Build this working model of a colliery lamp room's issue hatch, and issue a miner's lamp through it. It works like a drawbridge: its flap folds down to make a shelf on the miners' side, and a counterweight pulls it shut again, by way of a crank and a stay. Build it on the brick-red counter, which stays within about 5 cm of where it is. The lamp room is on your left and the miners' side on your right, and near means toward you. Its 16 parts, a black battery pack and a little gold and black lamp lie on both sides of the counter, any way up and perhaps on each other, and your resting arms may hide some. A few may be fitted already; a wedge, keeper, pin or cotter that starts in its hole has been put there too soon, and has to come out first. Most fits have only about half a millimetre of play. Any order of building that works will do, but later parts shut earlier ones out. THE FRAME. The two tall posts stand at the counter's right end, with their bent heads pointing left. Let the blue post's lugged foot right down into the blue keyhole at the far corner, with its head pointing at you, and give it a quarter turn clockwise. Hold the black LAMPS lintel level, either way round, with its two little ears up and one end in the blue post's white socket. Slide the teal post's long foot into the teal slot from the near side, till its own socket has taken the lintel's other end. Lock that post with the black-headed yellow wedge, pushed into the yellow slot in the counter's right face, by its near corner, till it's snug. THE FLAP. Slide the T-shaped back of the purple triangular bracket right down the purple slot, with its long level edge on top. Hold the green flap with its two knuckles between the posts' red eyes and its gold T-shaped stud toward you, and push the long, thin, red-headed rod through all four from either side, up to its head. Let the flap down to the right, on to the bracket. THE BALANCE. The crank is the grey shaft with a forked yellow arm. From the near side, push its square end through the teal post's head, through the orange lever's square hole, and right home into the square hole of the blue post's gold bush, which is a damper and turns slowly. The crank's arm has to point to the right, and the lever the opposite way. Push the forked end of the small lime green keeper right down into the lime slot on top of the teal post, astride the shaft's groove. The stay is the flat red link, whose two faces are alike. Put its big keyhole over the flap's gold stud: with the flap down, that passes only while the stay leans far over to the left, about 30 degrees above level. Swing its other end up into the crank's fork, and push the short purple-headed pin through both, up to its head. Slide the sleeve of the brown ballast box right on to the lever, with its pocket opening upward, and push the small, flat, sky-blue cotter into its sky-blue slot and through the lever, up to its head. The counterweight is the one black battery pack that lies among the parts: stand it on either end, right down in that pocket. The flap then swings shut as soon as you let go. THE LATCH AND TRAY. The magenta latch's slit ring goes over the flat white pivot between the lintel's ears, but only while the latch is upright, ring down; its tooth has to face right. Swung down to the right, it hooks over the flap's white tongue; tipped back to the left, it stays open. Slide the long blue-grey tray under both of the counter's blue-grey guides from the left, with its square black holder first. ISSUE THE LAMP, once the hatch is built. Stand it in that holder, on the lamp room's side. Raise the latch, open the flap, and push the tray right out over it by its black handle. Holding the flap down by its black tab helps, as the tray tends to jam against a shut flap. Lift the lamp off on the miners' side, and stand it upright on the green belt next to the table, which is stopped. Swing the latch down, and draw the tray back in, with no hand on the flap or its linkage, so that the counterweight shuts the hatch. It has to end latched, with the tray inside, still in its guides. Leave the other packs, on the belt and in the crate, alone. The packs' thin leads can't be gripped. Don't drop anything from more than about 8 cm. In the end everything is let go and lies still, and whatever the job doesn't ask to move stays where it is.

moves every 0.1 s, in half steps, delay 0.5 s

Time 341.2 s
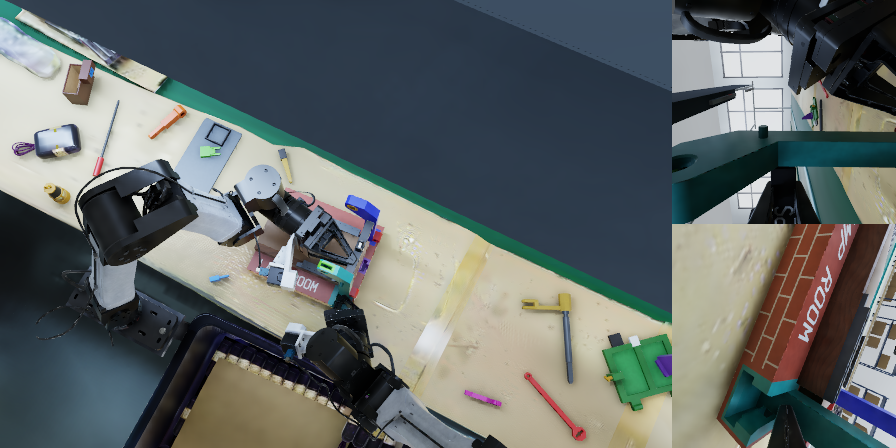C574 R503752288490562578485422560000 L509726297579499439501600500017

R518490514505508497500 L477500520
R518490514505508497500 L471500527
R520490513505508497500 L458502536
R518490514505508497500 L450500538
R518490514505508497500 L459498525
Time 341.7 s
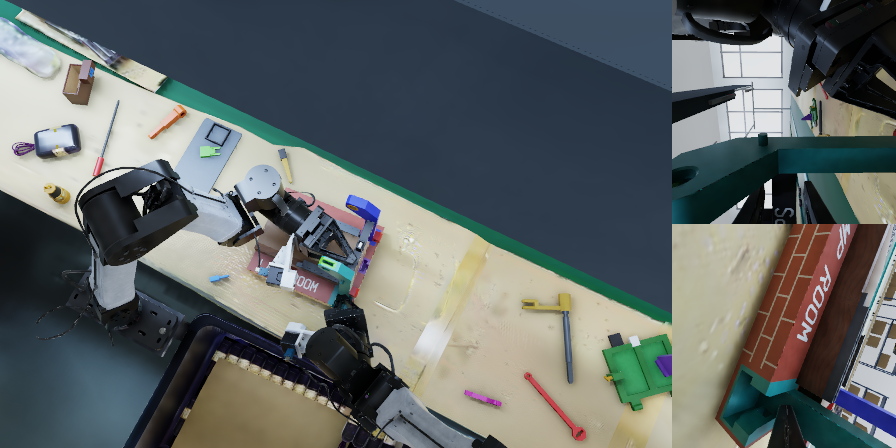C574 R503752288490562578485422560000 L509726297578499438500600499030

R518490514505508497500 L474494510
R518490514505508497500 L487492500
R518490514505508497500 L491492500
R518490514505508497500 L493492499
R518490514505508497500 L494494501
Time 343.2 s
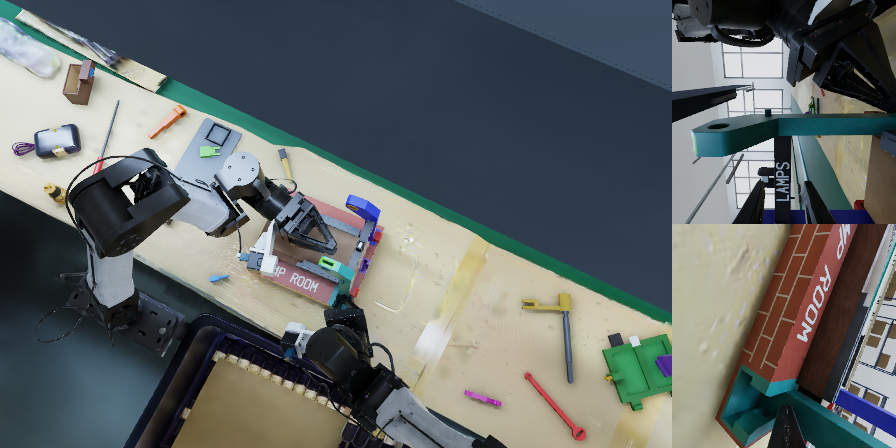C574 R503752288490562578485422560000 L501726303578499438501600499030

R508494498504506498500 L499500507488494512500
R497500484502502499500 L495500513476488523500
R498494479500502504500 L492502520459480535507
R500490473497502508500 L493508528449476545507
R507482470494502514500 L495514531440472551500
R516472468492502520500 L495516536435468554500
R519464466491500522500 L494520534435468554500
R517466467490498525500 L494522534434466552500
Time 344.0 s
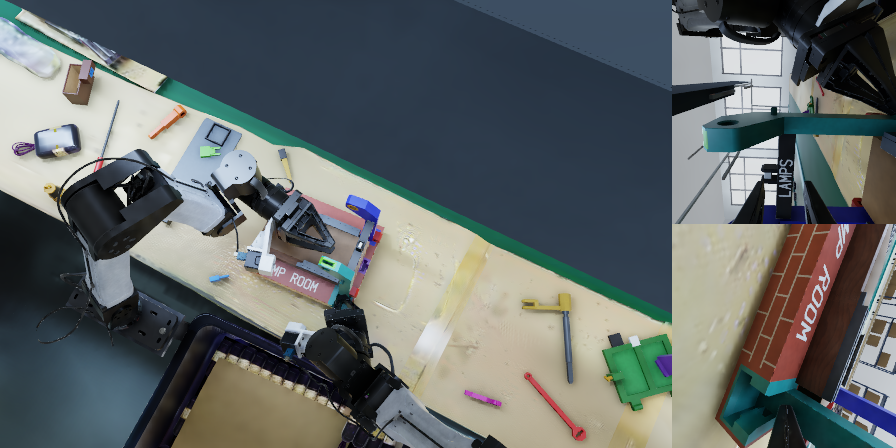C574 R503752288491561579487421560000 L499725304581499441495599492033

R517468467487498528500 L496524533434466552500
R514474460484494530500 L493528532434466552500
R511474450479492535500 L493528535434464552500
R512470443477490540500 L491532536432462553500
R525458437473494553500 L488534535431458554500
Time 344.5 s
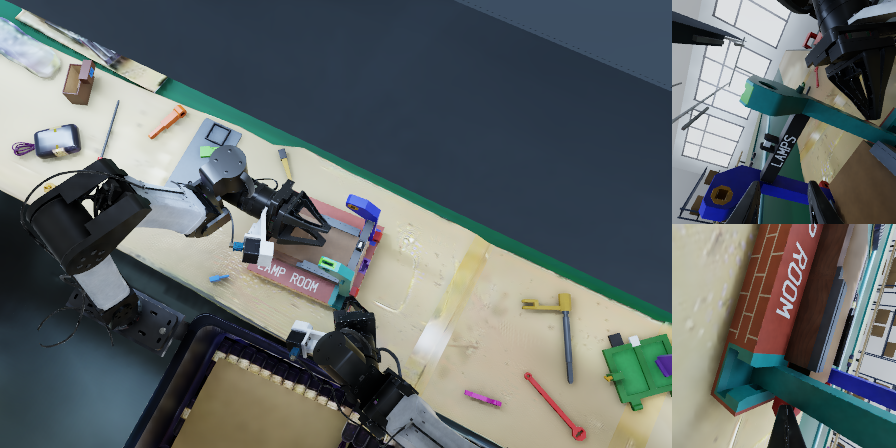C574 R508746287491559580498420560000 L497724309589505455473586456037

R537448431470496566500 L489534537431456554500
R546444426468496576500 L490530538432454551500
R545446423466496581500 L491526540433452550500
R537460417463492585500 L491524540434450548500
R532468415462490585500 L490524538436450547500
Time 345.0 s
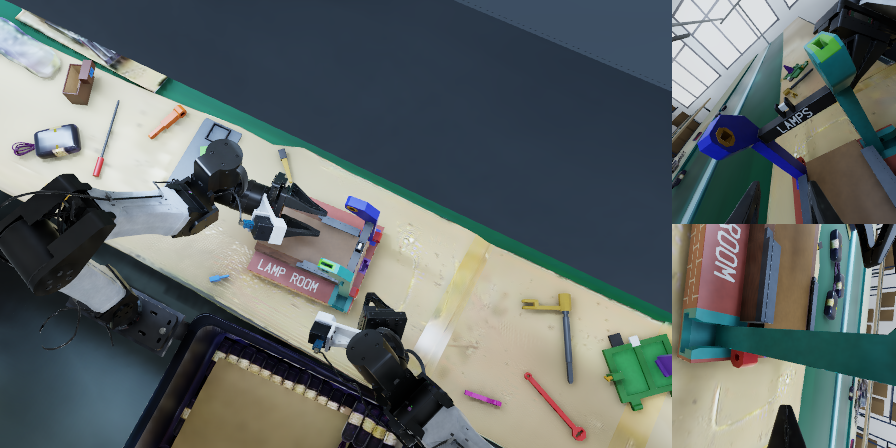C574 R518735286485558580520423560000 L495726315594518471466553423037

R523482415463488583500 L487526537439448548500
R513486418463484580500 L487526537441446547500
R499496420466482572500 L484526537444442545500
R491500427468480567500 L484526535446440544500
R484502430473478562500 L482526536448438543500
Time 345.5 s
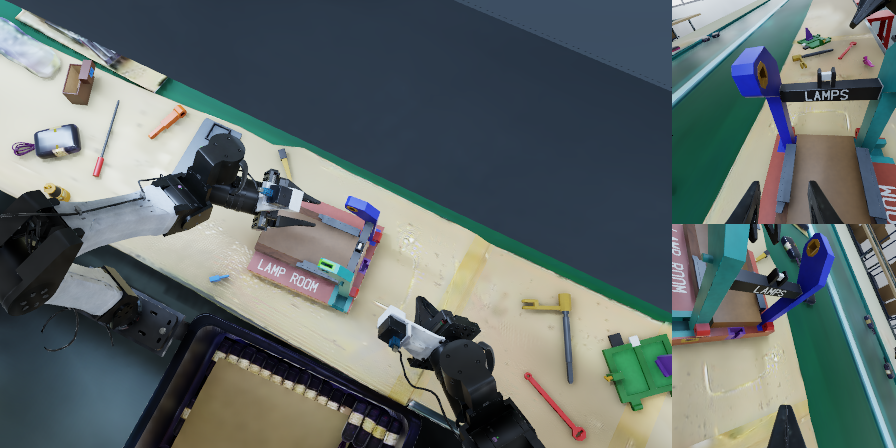C574 R538717281470551581562446557000 L493729321592537487482510402037

R484502435475478559500 L483524533449438542500
R470508443480474545500 L484526535454436542500
R454510451484472532500 L483536533455434544500
R446514457488470521500 L480546532456432546500
R448516461489472514500 L476548532458430547500
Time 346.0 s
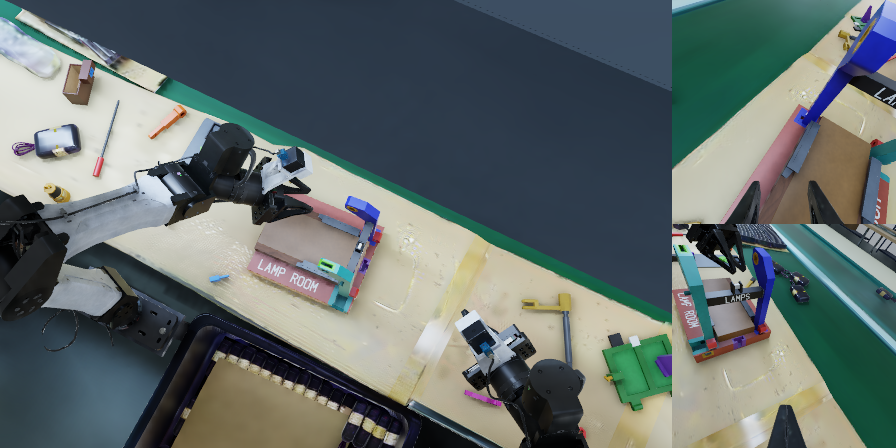C574 R551710275459544580582480553000 L490733328581559502520475405037

R452518461490474512500 L474546533464428544500
R456516464492474511500 L474544533470428544500
R460512468494478510500 L473544531474428542500
R469504477497482508500 L473542531478430542500
R477500485498488505500 L472542529484432541500
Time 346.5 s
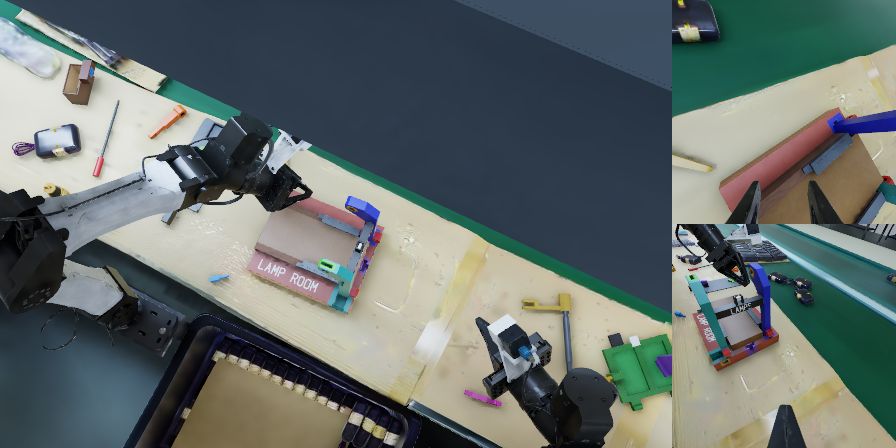C574 R554709273453541578584495554000 L487736335562578513562462431037

R489498492499492503500 L472540529489434541500
R496498497 L471540527492436539500
L468540527494438538500
R504498503 L469538524498444537500
R504498505 L470536521501448535500
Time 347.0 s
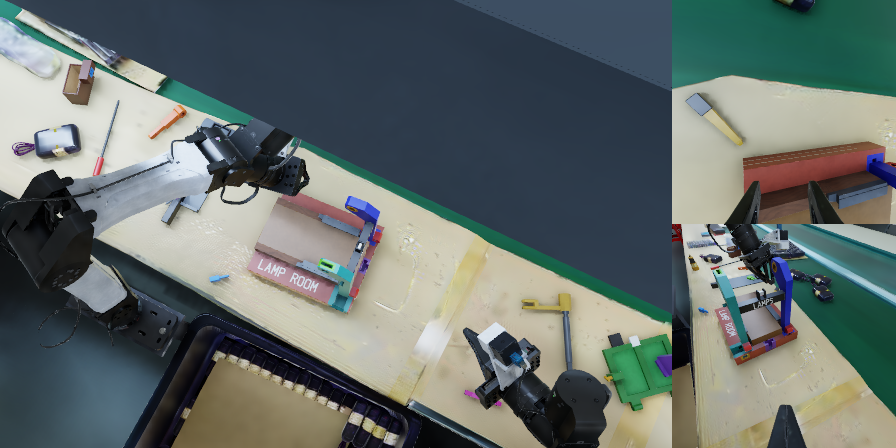C574 R549711269444541572579500561000 L484741342536591520591471470037

R504498503 L471534519503452534500
R502498504 L471532519505454533500
R502498504 L475524512504468527500
R502498504 L479518503503482521500
R504496503 L483514497502494517500
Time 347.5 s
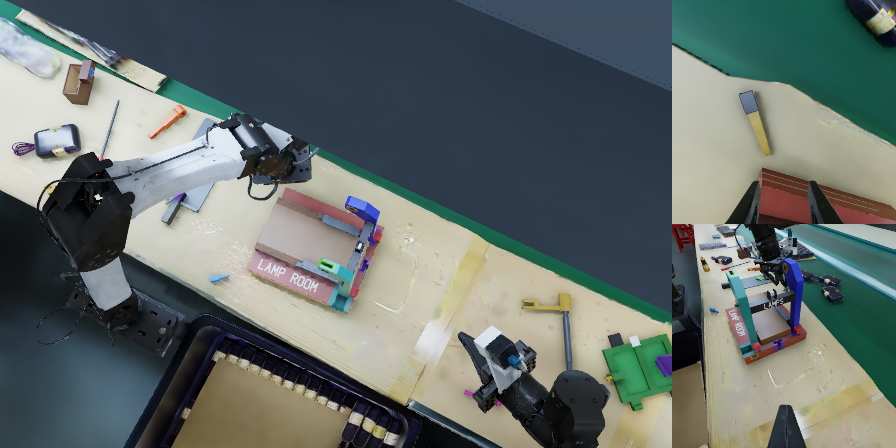C574 R548711268442541570577502563000 L481747348511596525599487507037

R502496504 L489512496500498513500
R502496504 L492512497500502513500
R501496502 L495510498500502513500
R504496503 L495510498501502511500
R504496503 L495508498499502507500
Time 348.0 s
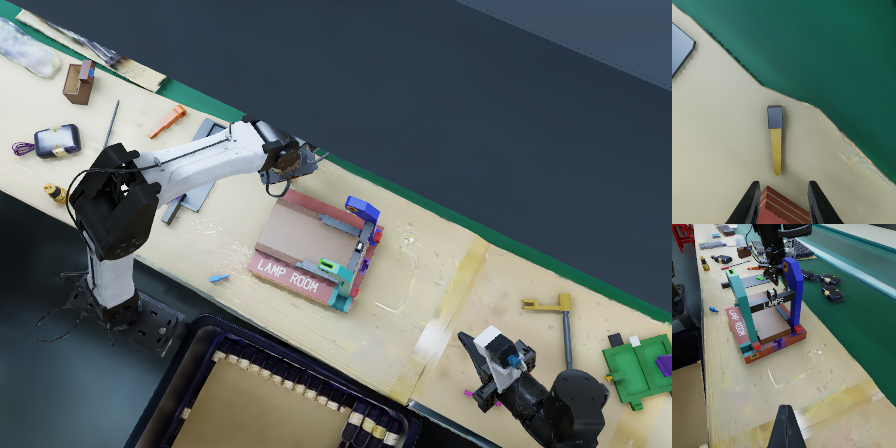C574 R548712268442541570577502563000 L479749351497596527596495527037

R501496502 L495504498
R501496502 L496504500
hold
hold
hold
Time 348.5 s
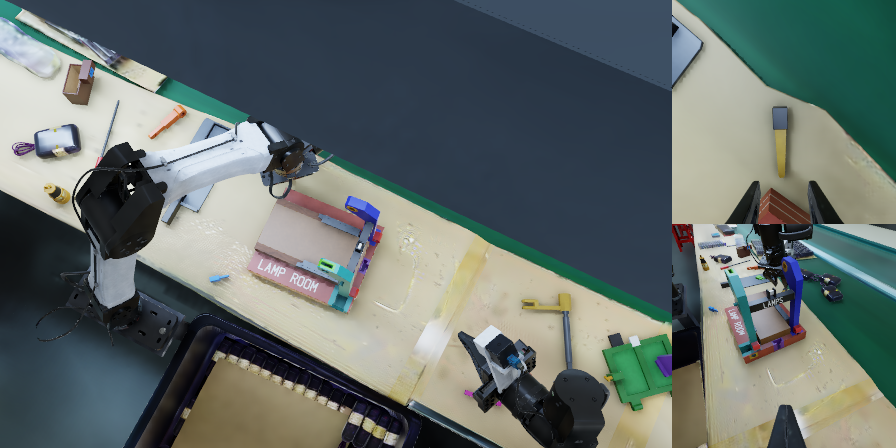C574 R548712268442541570577502563000 L479750351493596527596499526037

hold
L500512504503500501500
L499524507
L496534511
L493540512
L495538512
L494532514
L495526513
L495524513
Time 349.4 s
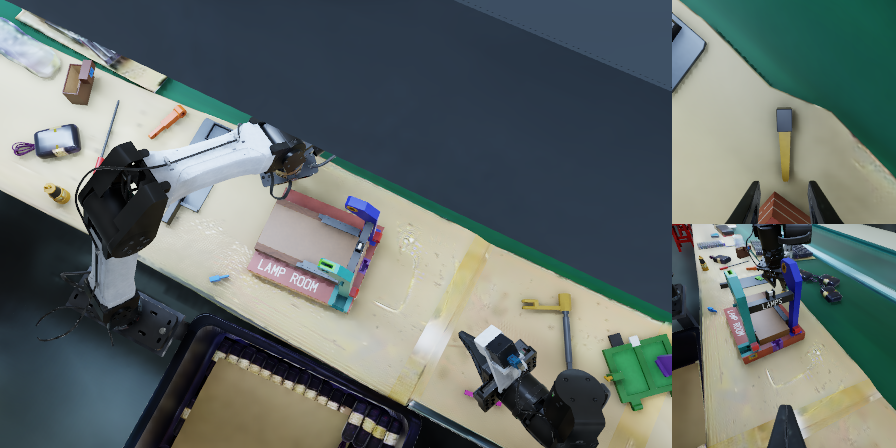C574 R548711268442541570578501563000 L478752351491596528596501527037

L496520511
L495518507
L494514505
L493510504
L493508504
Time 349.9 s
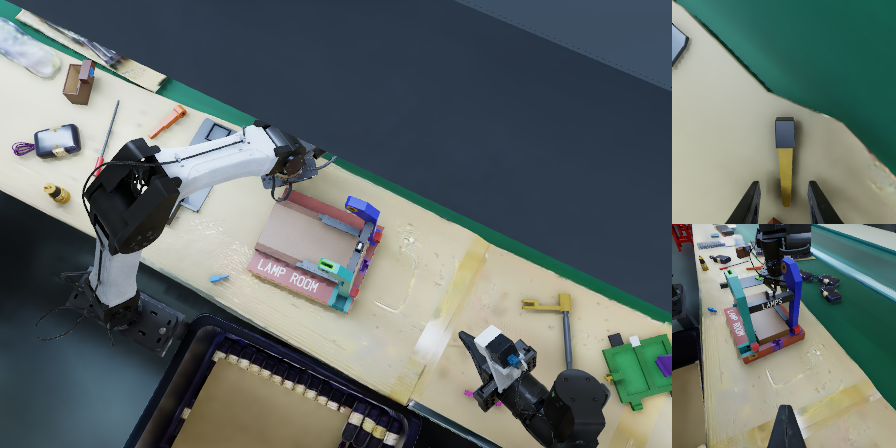C574 R548711268442541570578501563000 L478758352491596528596501526037

L493508504
L492508502
L492508502
L494506501
L496504502
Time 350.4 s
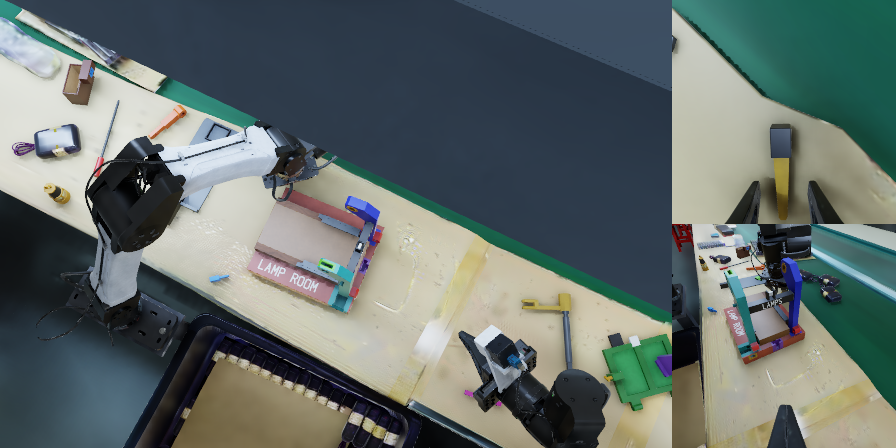C574 R548711268442541570578501563000 L478759353492596528597500526037

hold
hold
hold
hold
L500500500500498500463
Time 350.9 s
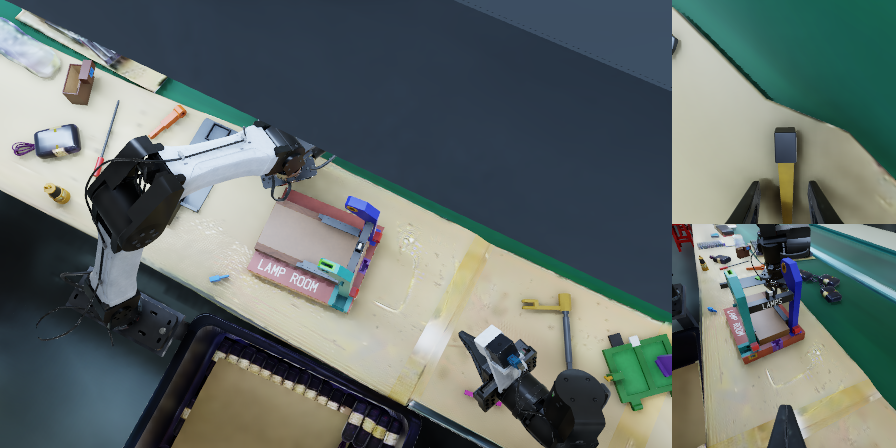C574 R548711268442541570578501563000 L477760353491596528597501526037

L500500500500498500463
L500500500500498500485
L500500500502498499492
L500500500500500500492
L500500500500500500492
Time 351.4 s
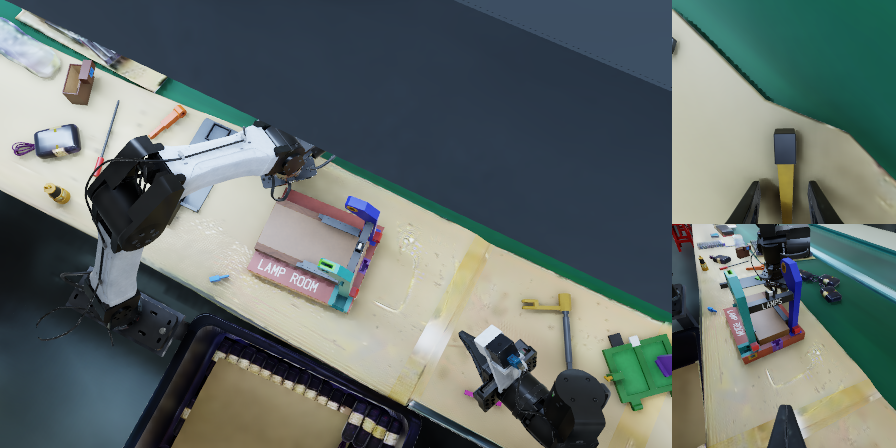C574 R548711268442541570578501563000 L477760353491596528597501526016

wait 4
R516500497495502504540 L500474500
R531500496490504507540 L500448500
R537498498485506510526 L502426519504502498492
R525496497478502511500 L505406538506504495492
R513496496475500512500 L515382553516510488492
R512496497473500513500 L524364559523516482492
R512496497470502517500 L550338547539528474492
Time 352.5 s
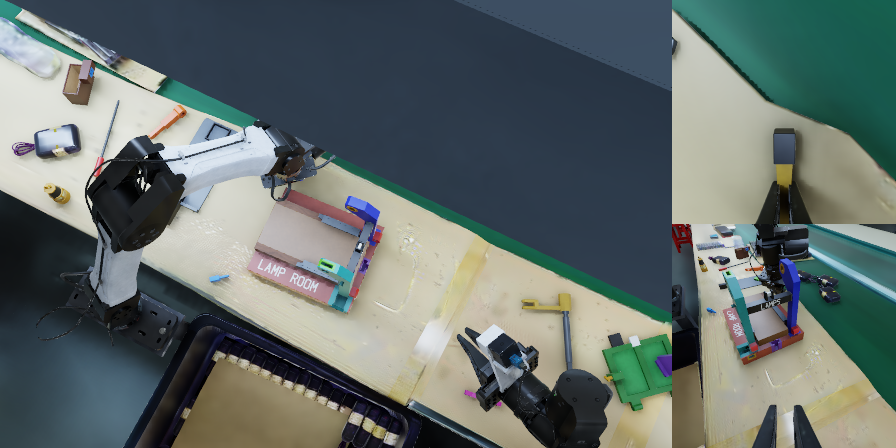C574 R551710269444541572579502561039 L477760353490596528597502526008

R511496495469502518500 L574314537552536466492
R514492497462504523500 L591304518564544462492
R515488499455506526500 L610302502571548459492
R518482500445510533500 L616310477576550460492
R515480499439512539500 L612322461577550462492
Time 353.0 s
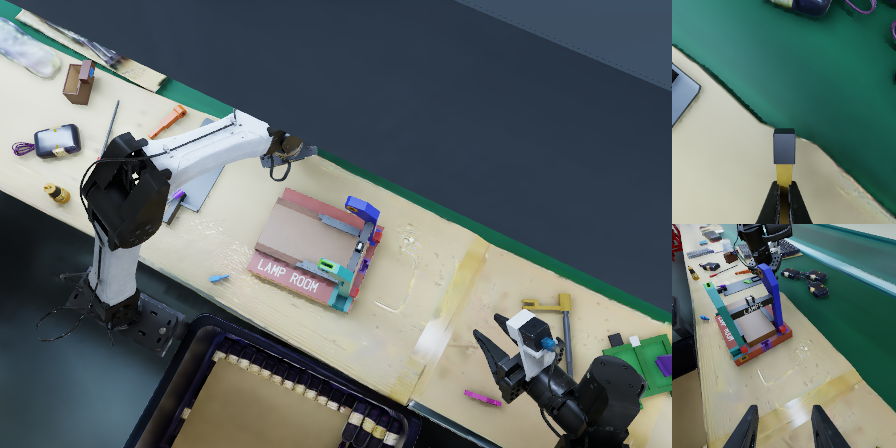C574 R557706272445544571582512557039 L479745362496594534597496522008

R511482495429514546500 L605328442579548466492
R506484490423516551500 L601324429581548465492
R498488483417518554500 L592326406584546468492
R493490477414518556500 L582328391586544467492
R481494471411518555500 L570344370589542472492
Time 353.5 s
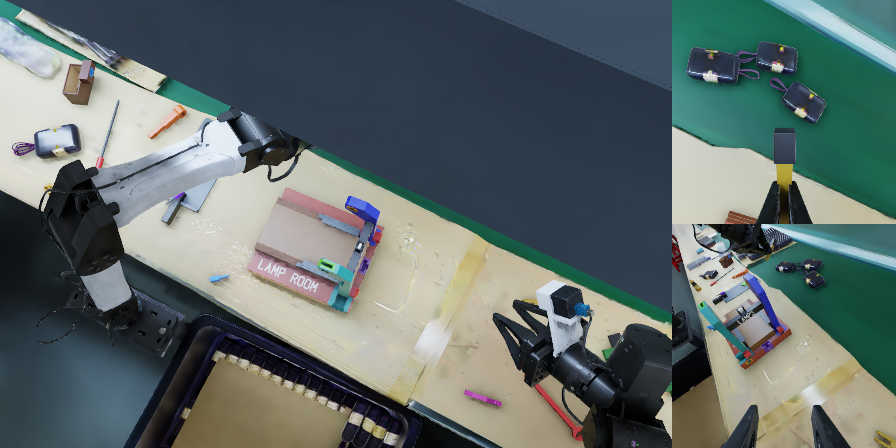C574 R564699277443551565582532547039 L496718359527574561596475488008

R476494469411518555500 L558358358590538479492
R467500474408518554500 L544384349588532488492
R462500481408520554500 L535402347587528495492
R450512489413518549500 L524430357583522506492
R440524491417516545500 L521458365580516514492
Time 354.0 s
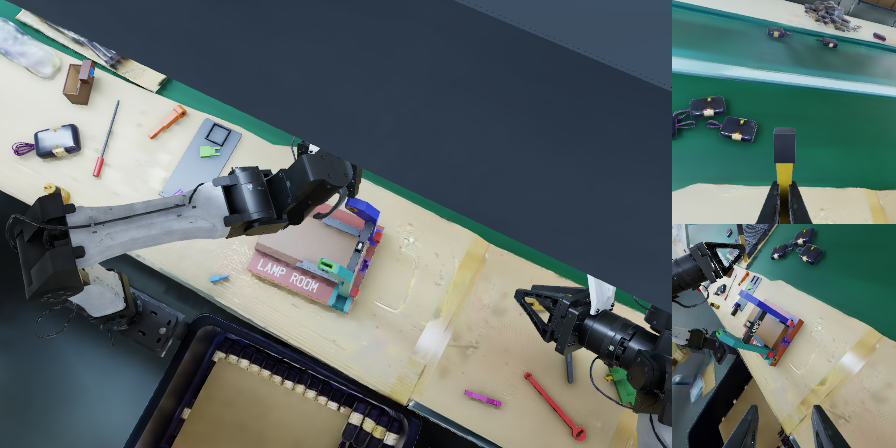C574 R568693282436558550573566518039 L514701338556541572582482446008

R433536477425512537500 L528492380575510526492
R438540468431510532500 L534520388572508534492
R445542465444508523500 L544528407564506536492
R450548466452504519500 L551526422558504532492
R464538473465502515500 L561508448544502521492
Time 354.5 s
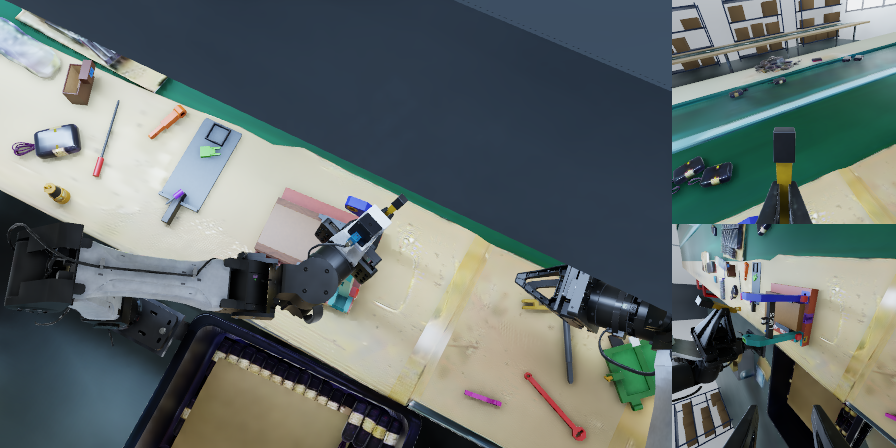C574 R564693285426558533554581477039 L523696305572512568565523427008

R477520480477502511500 L569490464532504511492
R485512483482502509500 L566474481518502500492
R485510483484500508500 L562468490510502493492
R486510480484500508500 L543464492503504488492
R486510480484498508500 L525464497501504488492
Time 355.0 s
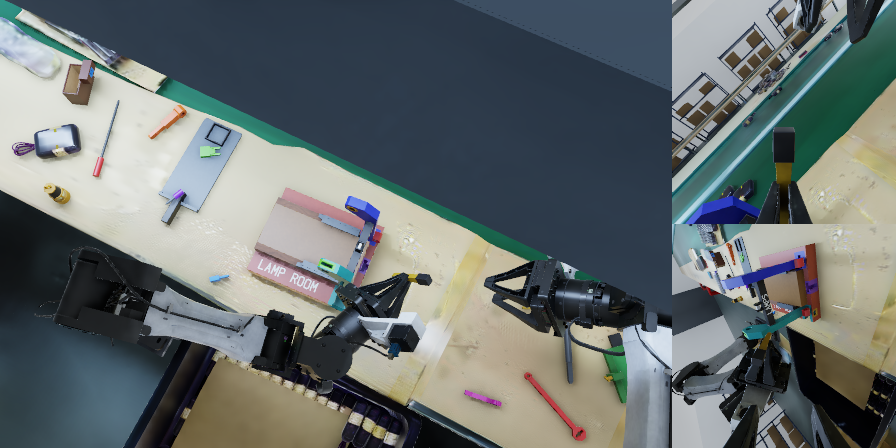C574 R556700283421557520544577454039 L532713287574509567544569443008

R487508482486498507500 L514462497498504487492
R489504487489498505500 L513460494497504486492
R493504490491500504500 L512460492497504484492
R497504495 L512460492497504484492
L510464493497504486492
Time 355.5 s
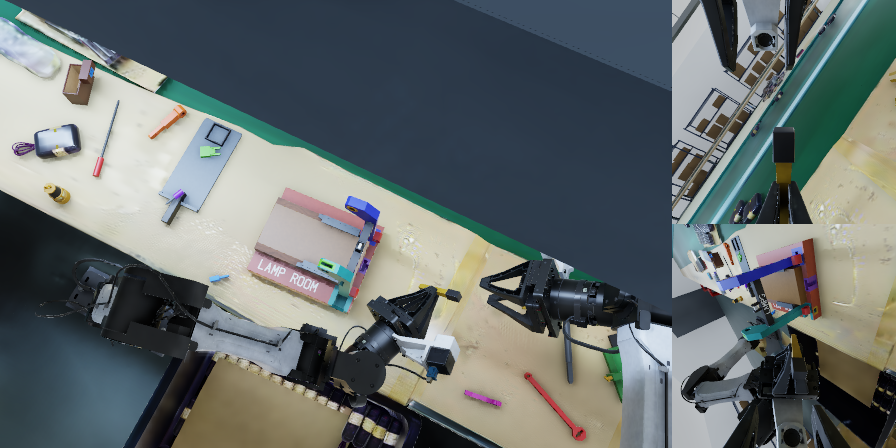C574 R555701282420556520542577452039 L541716285573508568539577450008

L508474494497504490492
L505486496499504494492
L503494496
L501496497
hold
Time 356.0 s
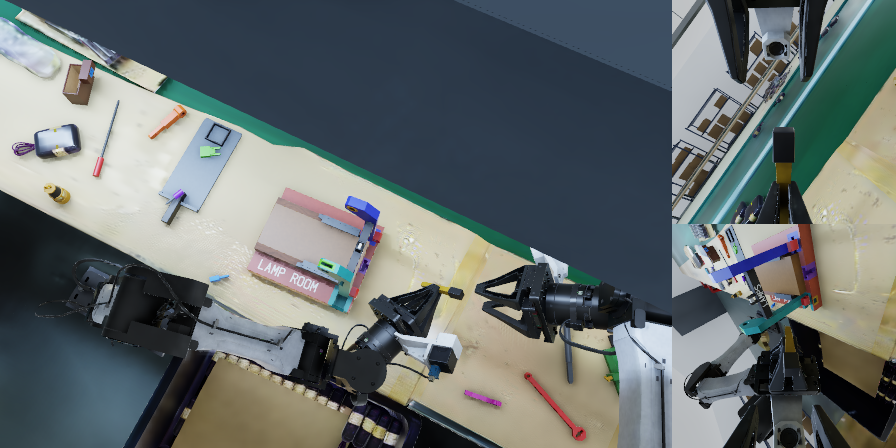C574 R554702281418555517540575448039 L542713285573505568542575449008

hold
hold
R491504504502498499500
R483508506502496499500
R475514508
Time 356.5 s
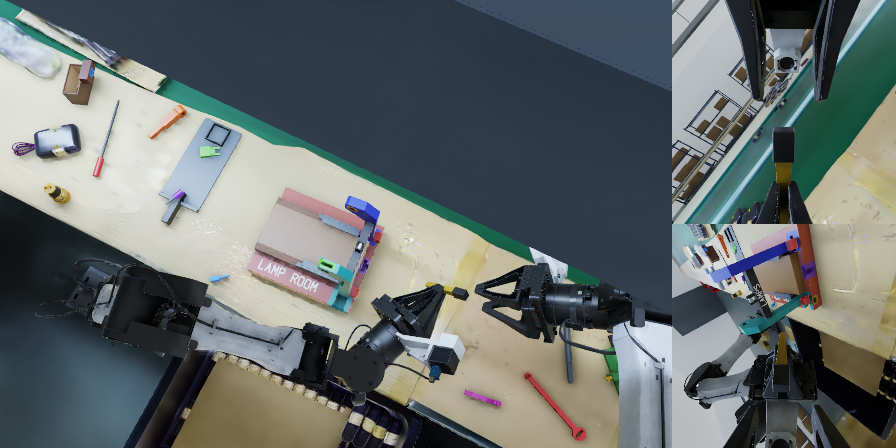C574 R554702281418555516540575448039 L542711284574503567543574448008

R471518510
R477518511
R479512512
R484506512506502499500
R485504510508502498500
R488500508508502498500
R490494507510500497500
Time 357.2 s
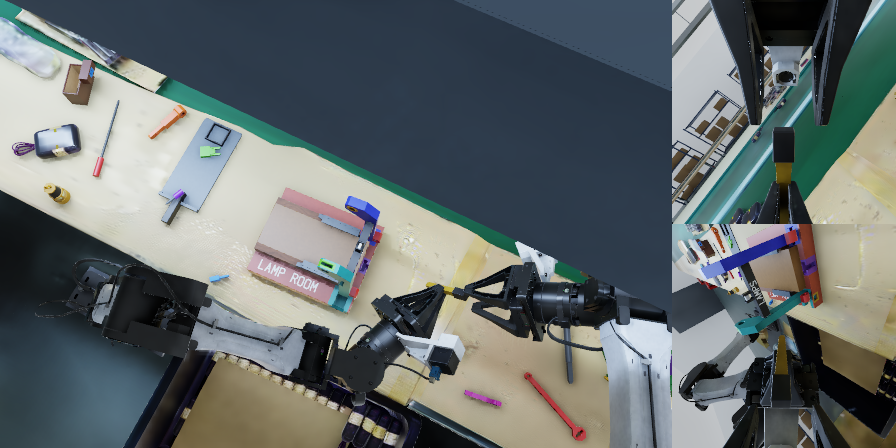C574 R549705281418555513541574447039 L542711284575503567543574448008

R495488504510500497500
R497486504510500497500
R501486502510500497500
R500486500510500497500
R500486500510500497500
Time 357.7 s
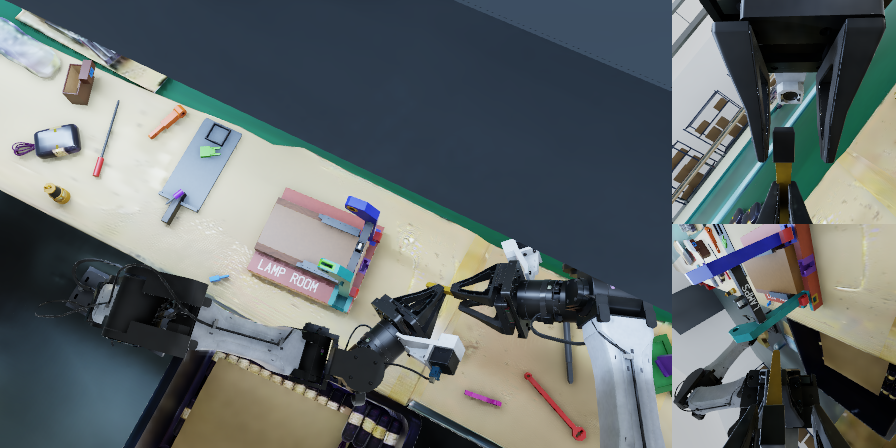C574 R546709282417555513541573445039 L542711284575503567543574448008

R500486500510500497500
R500488500508500498500
R499490498505500497500
hold
hold
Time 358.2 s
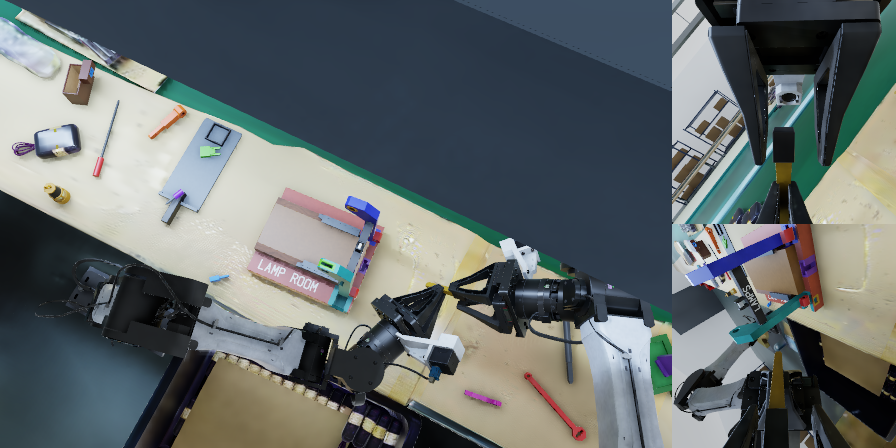C574 R546709282418555513541574446039 L542711284575503567543574448008

hold
R503504501
R503504501
R503504501
hold
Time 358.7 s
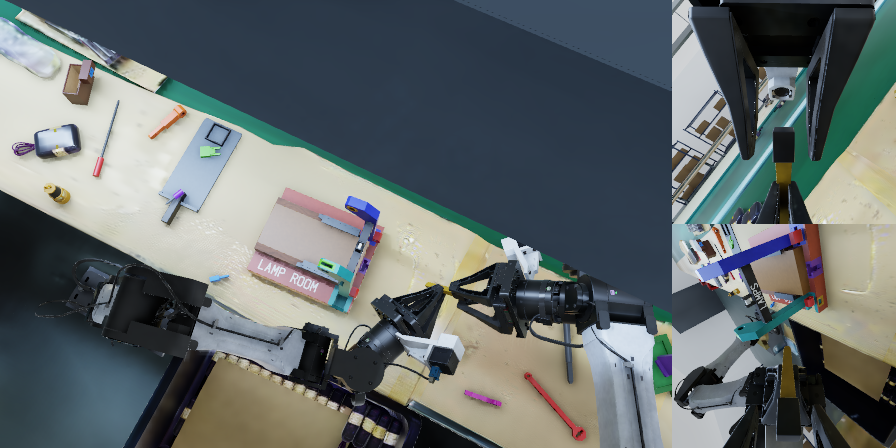C574 R546706282418555515541576449039 L542711284575503567543574448008

R503502501500500500475
R503502501500500500475
R500502500500500500486
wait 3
R500500500501500502485
R500500500500500500485
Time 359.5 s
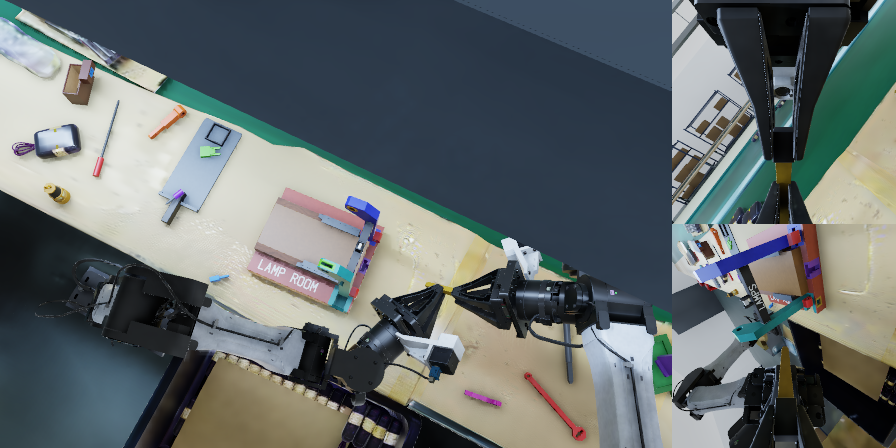C574 R546707282418556515542575449015 L542711284574503567543574449008

R500498500501500502487
R500498500500500500487
R500498500500500500487
hold
hold
hold
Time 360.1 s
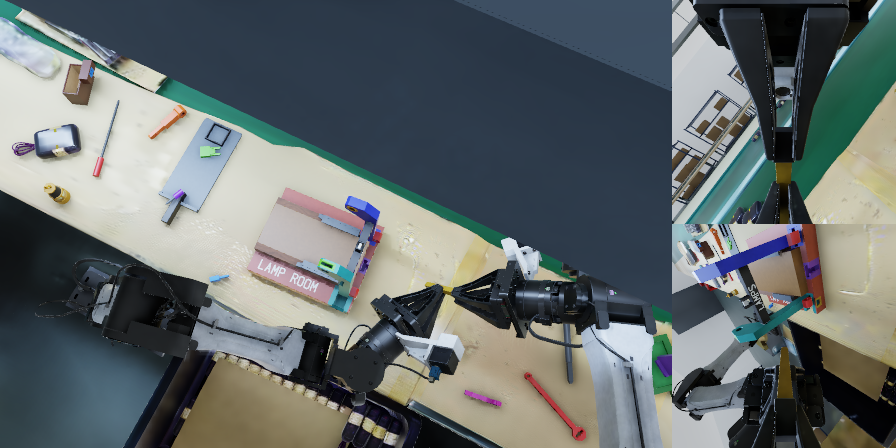C574 R546707282418556515542575449013 L542711284574503567543574449008

hold
L500500500500500500518
L497502499500500500518
L492502493500500500514
L487500486
L480498481
L476492474
L464488467
L453488463
L462488476
L478486491497496495500
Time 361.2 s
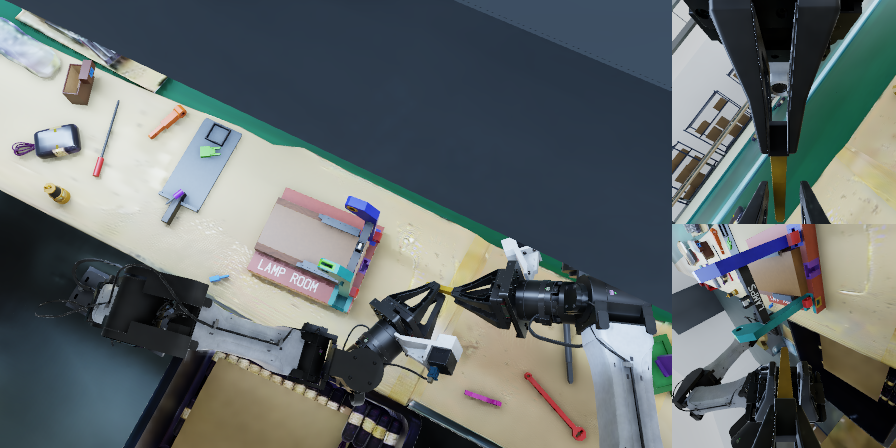C574 R546707282418556515542575449013 L541713283575504566541575449025

L489488505497494495500
L491492509497494495500
L493494508498494496500
L493494508498494496500
L495492507497496495500
